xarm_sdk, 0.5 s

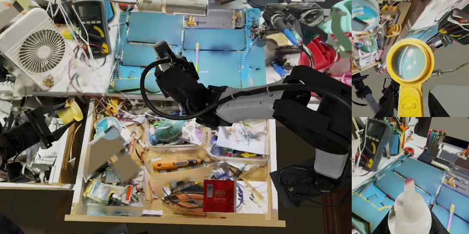R 407 -32 96, 91 13 -40, 18 -98 8, 44. L 347 251 121, 38 -83 -41, 86 15 48, 44. Camera -1 2 863, 31 -1 -95, -32 -94 -9
right.set_servo_cartesian([407.3, -31.6, 96.3, 168.3, -66.1, 21.1])
right.set_gripper_position(405)
left.set_servo_cartesian([347.0, 251.5, 121.0, 130.6, 50.5, 57.9])
left.set_gripper_position(405)

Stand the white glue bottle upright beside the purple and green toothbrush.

right.set_servo_cartesian([329.8, -159.1, 79.0, 178.9, -69.5, -5.4])
right.set_gripper_position(348)
left.set_servo_cartesian([347.4, 253.4, 119.1, 130.9, 50.5, 58.3])
left.set_gripper_position(0)
